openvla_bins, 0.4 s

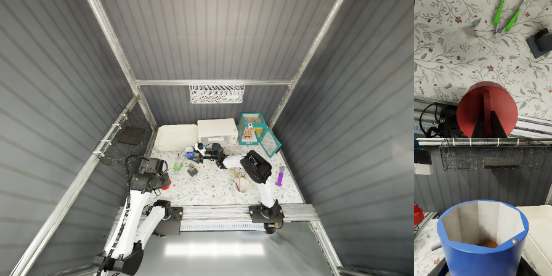R -110 109 809, -100 -4 5, 6 -77 63, 61. L -252 252 696, -5 34 94, 96 -23 14, 6. Camera 882, -1 -63 -77

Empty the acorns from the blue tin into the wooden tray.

128 128 128 128 128 128 145 115 131 159 124 106 101 0
